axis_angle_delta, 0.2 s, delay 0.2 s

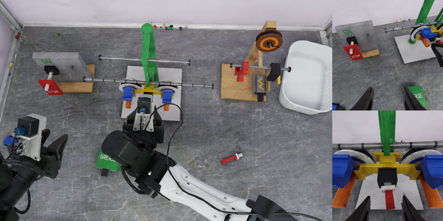R 379 64 143, 92 -1 -39, -3 -100 -3, 40. L 281 271 214, 81 -22 -54, -26 -97 0, 42. Camera 142 2 817, 33 1 -94, 3 -100 0

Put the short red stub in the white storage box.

right position: 0.0 -0.2 0.2; rotation: -0.53 -0.66 -0.53 0.6; gripper: 3.8
left position: 0.0 0.0 0.0; rotation: 0.28 0.95 -0.14 0.1; gripper: 4.2
